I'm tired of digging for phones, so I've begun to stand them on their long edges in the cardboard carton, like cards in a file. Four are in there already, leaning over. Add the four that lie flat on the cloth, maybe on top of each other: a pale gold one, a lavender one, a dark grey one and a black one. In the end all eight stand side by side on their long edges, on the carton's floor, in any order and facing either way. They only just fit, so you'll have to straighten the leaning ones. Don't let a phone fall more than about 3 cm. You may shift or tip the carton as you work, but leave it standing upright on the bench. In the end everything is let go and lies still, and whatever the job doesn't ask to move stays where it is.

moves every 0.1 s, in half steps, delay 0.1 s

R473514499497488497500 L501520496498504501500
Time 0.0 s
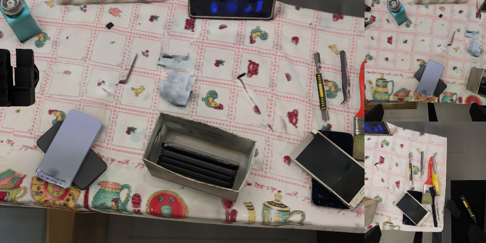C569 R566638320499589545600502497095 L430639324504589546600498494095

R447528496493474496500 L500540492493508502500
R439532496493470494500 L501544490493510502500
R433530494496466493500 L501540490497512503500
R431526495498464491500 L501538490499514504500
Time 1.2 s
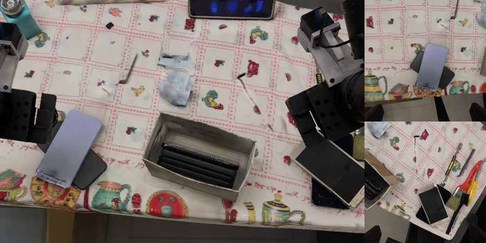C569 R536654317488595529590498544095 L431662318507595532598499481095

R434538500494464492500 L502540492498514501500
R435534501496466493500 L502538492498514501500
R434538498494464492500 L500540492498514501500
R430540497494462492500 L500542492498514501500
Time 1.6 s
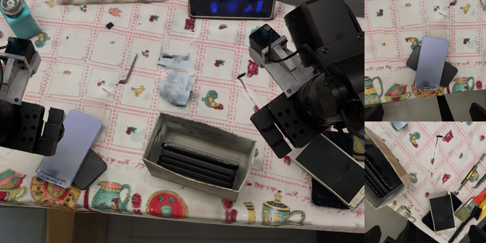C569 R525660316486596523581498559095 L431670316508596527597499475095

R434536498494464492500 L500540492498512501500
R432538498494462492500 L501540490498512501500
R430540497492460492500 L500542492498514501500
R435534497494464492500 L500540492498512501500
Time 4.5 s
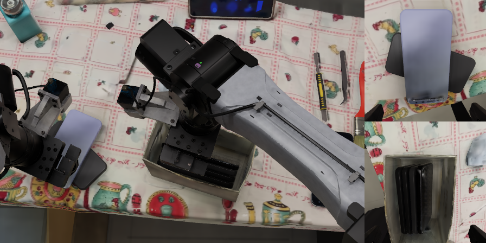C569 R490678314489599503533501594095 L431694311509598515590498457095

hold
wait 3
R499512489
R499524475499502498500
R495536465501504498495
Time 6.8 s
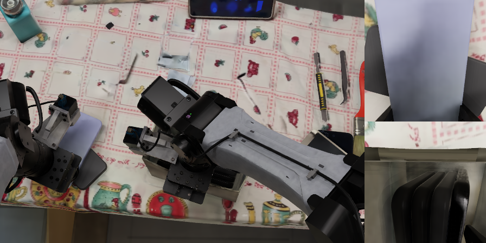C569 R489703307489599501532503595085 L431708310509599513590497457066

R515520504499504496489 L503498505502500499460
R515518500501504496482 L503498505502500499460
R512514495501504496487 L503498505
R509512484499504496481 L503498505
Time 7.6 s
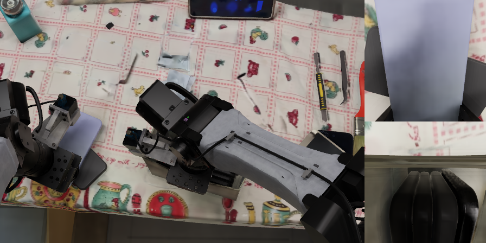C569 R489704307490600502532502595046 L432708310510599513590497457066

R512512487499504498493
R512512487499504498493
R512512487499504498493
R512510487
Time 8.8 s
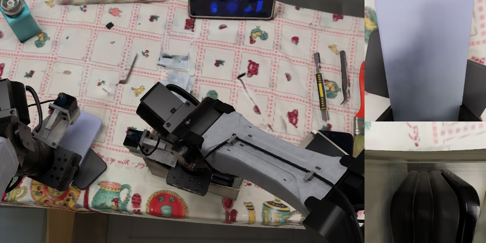C569 R489705306490599502533501594054 L432708311510599514590497457066

R505502495
R505488495 L500470500
R505476495 L502440501
R505474495 L500436506
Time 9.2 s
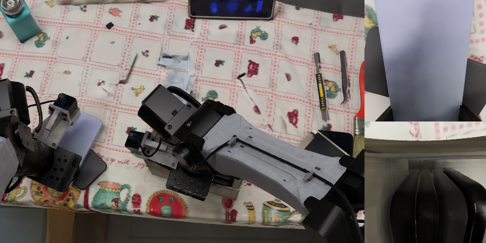C569 R489705306489599502534502594058 L432707310510599513590496457066

R505464497 L517426507504496495490
R501454502 L534430497497492487490
R498456506 L534446491495492486490
R496430507 L538454492496490484490
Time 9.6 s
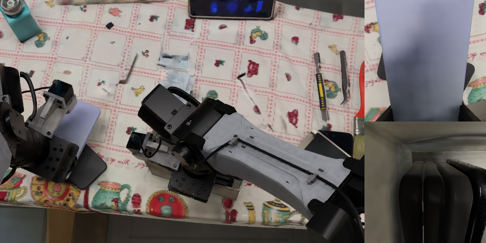C569 R490703304492600500534503594058 L434696312512598514591495458066

R494408507 L540462490496488484490
R492386508 L547458494497486481490
R494404507 L537462500500488484490
R503410505498506506500 L541458503500486484490
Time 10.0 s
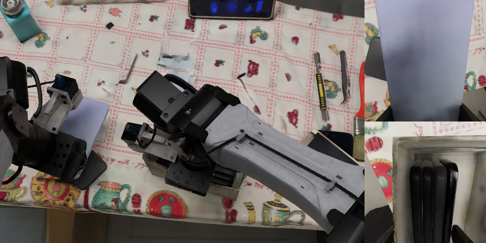C569 R490692305491600501534502594058 L440691310519597512592487463066

R512412503492512506500 L548456501499486481490
R511406507492516508500 L551454502500486479490
R515410514488526515500 L560448502501484475490
R522422517483536518500 L566446500500480471490
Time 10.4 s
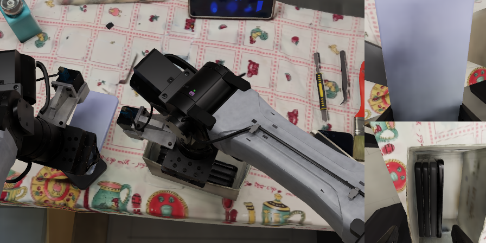C569 R490681306489599499538505592058 L447686310526596512592479469066

R527434516478542521495 L577446500498478468490
R524440517477544525495 L579448501499476466490
R519444515478542527495 L581452501497476464490
R516444517479544530500 L580454503497474464490
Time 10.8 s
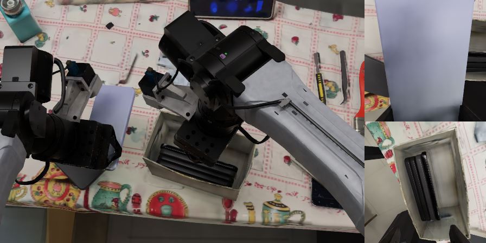C569 R495674309481598491557519580054 L458680309538592513591466477066

R514442518479544530500 L581458508499474465490
R511438522481544530500 L582460512502474463490
R511438522481544530500 L581466514504474464490
R511440522481544530500 L579474514502474463490
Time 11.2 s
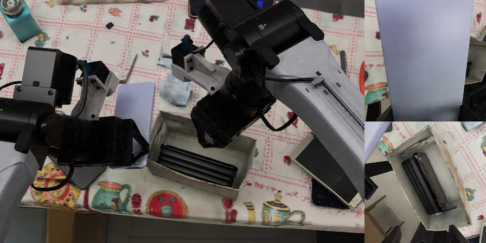C569 R499669313468593485571534561052 L470675308550586515587452488066

R513442520481544530494 L580482512500474463490
R513440522481544530494 L581482516500474463490
R511440522484540529495 L578480519502476463490
R507442521488536528500 L568476523505478466490
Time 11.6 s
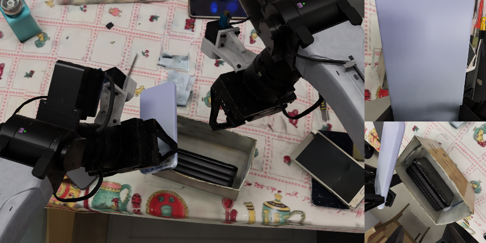C569 R503665316454587483579549538046 L481675306560578517579439500066

R503446518491530525500 L559474527508480471490
R499456512495520519500 L541476526510484478490
R499456510498516516500 L534476526512488480490
R501458513500514515500 L530478525511488482490
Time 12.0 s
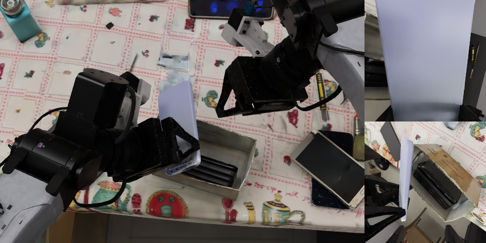C569 R505662318445582484579557521045 L489674307566572520572431508066

R503460513502514515500 L530480521511490484490
R504462516503514513500 L530480519512492485490
R505462514503514513500 L526480520512492487490
R503462513503512513500 L525480521514492487490
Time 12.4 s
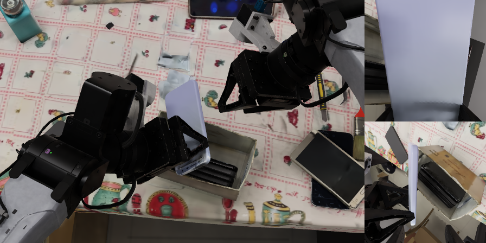C569 R506660319442580485579560514045 L493673307569569522568428512066

R505460514503512513500 L525480523514492487490
R501462511505510512500 L516482523515492490490
R499466510508506510500 L510482524515494492490
R498468508508502508500 L506482524516496494490
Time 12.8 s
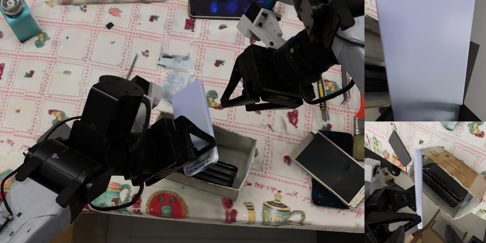C569 R506659320439578485578563507045 L495673307571566523565425514066

R500470508511502507500 L506482522516496494490
R500470508511502507500 L505482520516498496490
R499470510511502507500 L505484520516498496490
R499474510511500507500 L505484518516498496490
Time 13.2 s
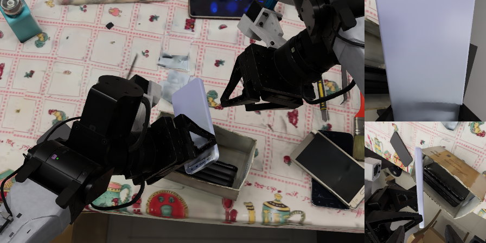C569 R506657320438577487577564507045 L496672308572565525564424513066

R498482506507500504500 L505488514511498497490
R499494502 L502494509507500498490
L501496504
hold
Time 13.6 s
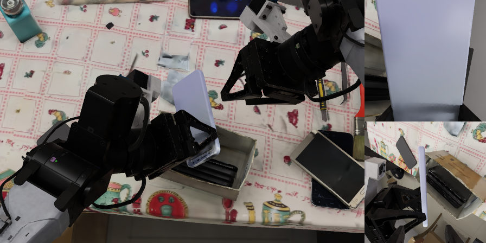C569 R506655321436576489576565508045 L496671310572563529563423510066

hold
hold
R478522496
R459544491
R460548489
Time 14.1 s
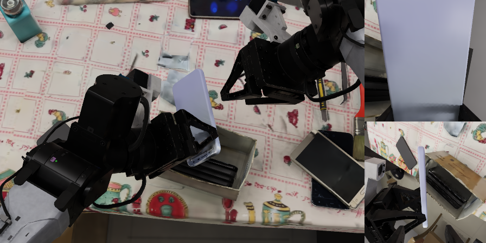C569 R505656321436576489576565509045 L496671310573562529563423510066

R455554492
R456552502
R464548504
R471538507
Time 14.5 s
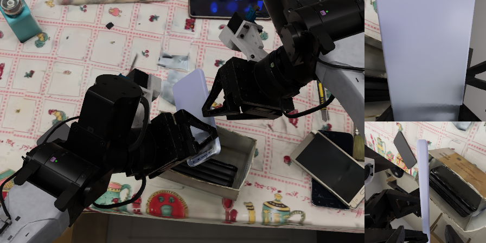C569 R499663318436576487575565509045 L496671310573562529563423510066

R483524508503504497491
R493518504501502496491
R497516503501502496495
R500516500
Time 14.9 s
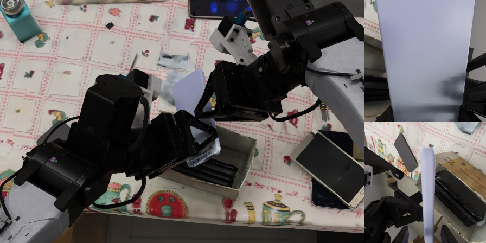C569 R496665319435575489575566510036 L496671310573563529563423509066

R500516500
R501516498497502495500
R501514498497502495490
R502510501499502496490
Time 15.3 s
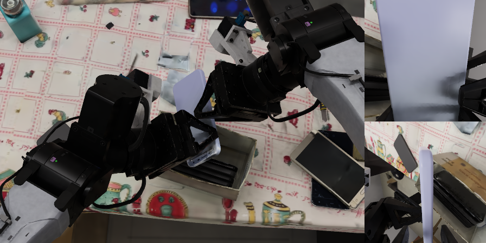C569 R496666319435575489575566509034 L496671309573562529563423509066

R502508501499502496495
R502504501
hold
hold
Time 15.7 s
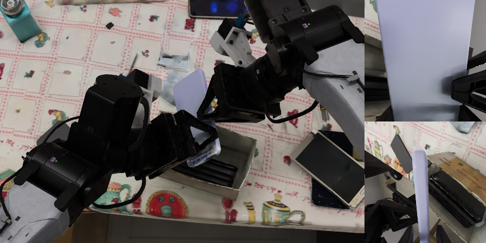C569 R496667319437577489576564508026 L496671309573562528563423509066

R500500500500498500473
R500500500500498500473
R500500500500498500491
R502502501500500500492
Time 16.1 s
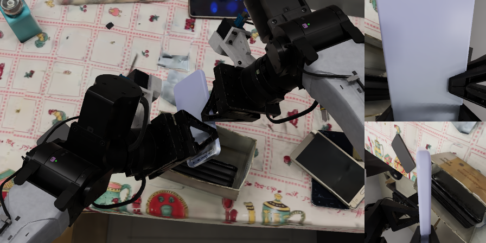C569 R496667319436576489576565509008 L496671309573562528562422510066

R502502501498502499492 L499502502501500502529
L498502501501500502529
L498500501501498502525
hold
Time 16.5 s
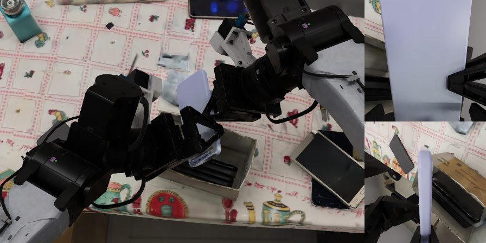C569 R496667319437577490577563509008 L496671309573562528563423509094

L473484493
L450466486497496503500
L441458480497496503500
R497500497505486495492 L434474478490492512500
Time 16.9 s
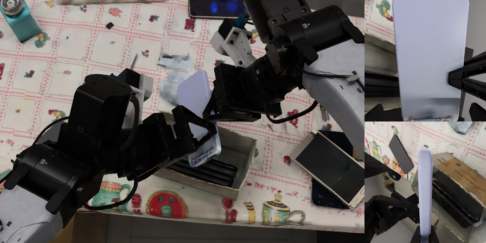C569 R496667319438577490577563508008 L492668310572562531563423510094

R495502495511472489492 L427506472483490522500
R495502495517460482492 L423538477475484530500
R495498496525454478492 L424552481474480534500
R499498498527452476492 L427556486473478536500
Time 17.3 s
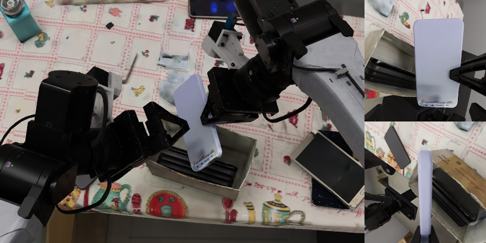C569 R495669318443581485578559518008 L482666309564569533568429517094

R503500497526450474492 L427558492475476537500
R507504498526450474492 L426556496477474537500
R509506496524450471492 L426554498477474537500
R509506496524450471492 L424554498477472537500
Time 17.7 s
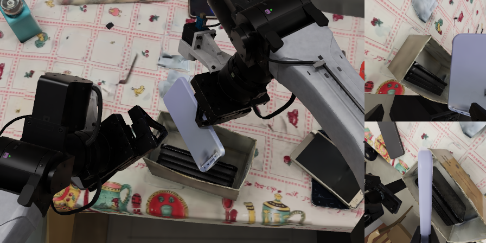C569 R494669317455588482577548542008 L472674309548582532576443531094

R509504496524450471492 L422554497477472539500
R509504498526450472492 L422552495477472539500
R510504501524450471492 L421552495477470539500
R510502503524450471492 L421552495477468539500
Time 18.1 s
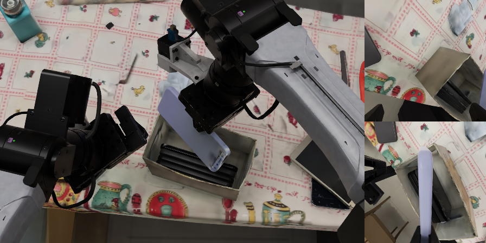C569 R493670315470594483569534564008 L463682310530591529580459543094

R509502505524450471492 L419552492477466539500
R510504503524452471492 L422550491477468537500
R512502503521456475492 L429546487478470533500
R511502505521464477492 L436540484481474530500
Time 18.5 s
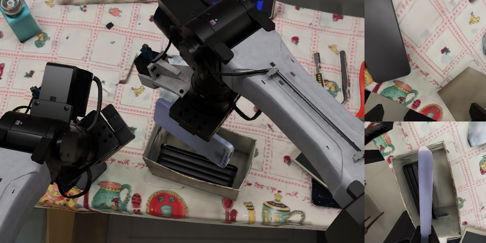C569 R492671314484598487555520581008 L454689312512596524580476556094

R512498510515474483492 L453530483484480520500
R510498509514478485492 L457528482486482519500
R508500508512480487492 L462526481485482517500
R506500508512480487492 L464528482485482517500
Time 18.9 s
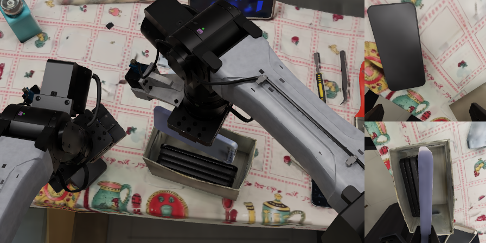C569 R493672314492599491546512588008 L448692313502598521577485561094

R505502505512482487492 L464528480485484517500
R504502507511484489492 L466524480488484515500
R504502507510484488492 L466524480488484515500
R504504507510484488492 L467524478486484515500
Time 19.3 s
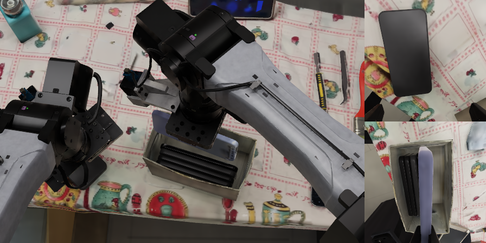C569 R493672313495600494540507591008 L446694314496598519576490565094

R506504508509486490492 L471524477486486513500
R506502508507490491492 L476518475487488511500
R506502508507492491492 L480514476489490509500
R506502508506494493492 L480514474490490508500
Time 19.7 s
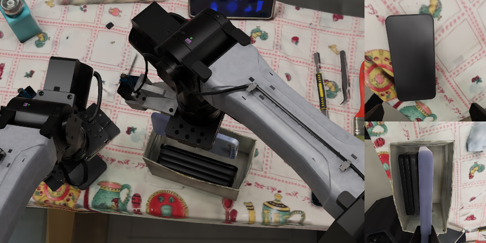C569 R493672313497600496537505593008 L444695314493598518574493567094

R504502507506494493492 L482514474490490508500
R503502505504496495492 L482514474490492508500
R501502504 L485512477490492506500
L490508483493496504500
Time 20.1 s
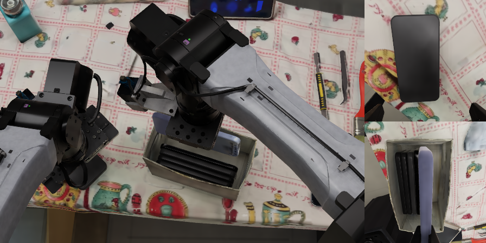C569 R494673314500600498535502594008 L443696313491598517573495568094

L493506488493498502500
R500496500 L496502491
R498494499 L499502496
R498496499
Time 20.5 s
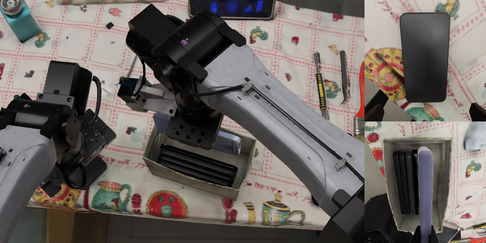C569 R494673314501600498534502594008 L441697311489598514572498570094

R498496499
R500496500
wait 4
R506500502504500501492
R509502505508500500492
R509508507508500502492
R507512506508500502492
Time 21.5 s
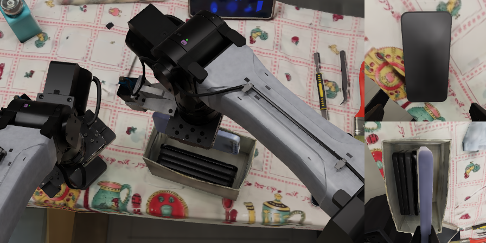C569 R494673314501600499534501594008 L441697311489599513572499570094

R504522507509500505492
R501532511509502505492
R499542510509502505492
R499546512509502505492
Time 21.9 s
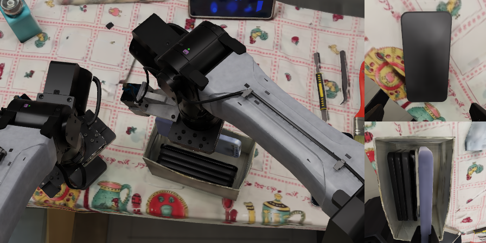C569 R494678314501600499534500594008 L441697311489599513572499570094

R497546510507502504492 L502528501
R498544508509502505492 L502558501500498500500
R498528508507502504492 L502558501
R500532500505502504492 L502548509
